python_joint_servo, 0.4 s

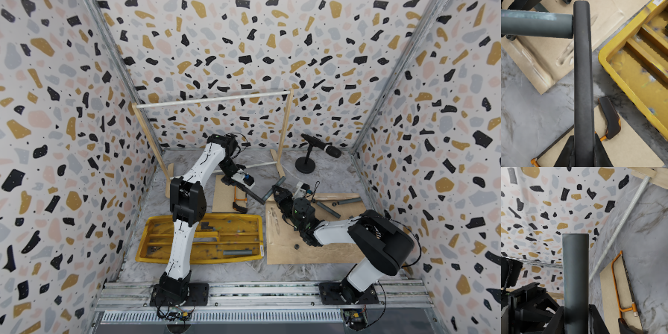R joints 40 95 30 57 13 78, 359 -54 166, 89 44 -13, 0 -29 -96, 18. L joints -20 133 128 -91 31 115, 373 81 156, -24 -47 -85, -75 64 -15, 14. Camera -125 66 894, 64 -2 -77, -1 -100 1
right.servo_j([0.691, 1.662, 0.526, 0.996, 0.235, 1.354])
right.gripper.move(0.018)
left.servo_j([-0.354, 2.314, 2.240, -1.584, 0.549, 2.007])
left.gripper.move(0.014)

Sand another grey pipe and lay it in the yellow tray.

right.servo_j([0.689, 1.660, 0.523, 0.995, 0.234, 1.352])
right.gripper.move(0.000)
left.servo_j([-0.485, 2.318, 2.243, -1.540, 0.569, 2.000])
left.gripper.move(0.000)
